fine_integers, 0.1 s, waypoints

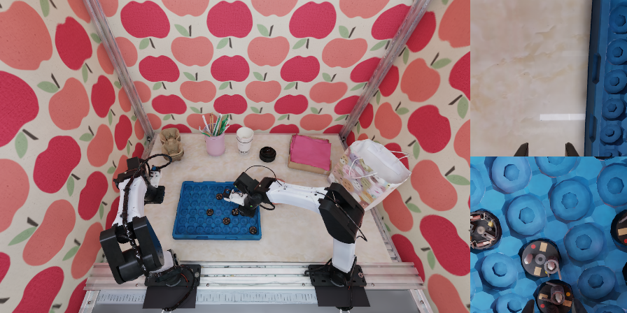R 246 42 42, 10 28 -95, 94 -34 0, 25. L 258 395 113, 24 0 -97, -2 -100 0, 26. Camera -128 80 875, 63 0 -78, 0 -100 0
24593,4169,4249,-24072,-16917,-3721,2503,25840,39504,11346,31171,-272,3730,2597

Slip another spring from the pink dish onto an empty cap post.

25837,1620,6813,-22149,-18931,-3663,2419,25838,39469,11334,31114,-273,3672,2616
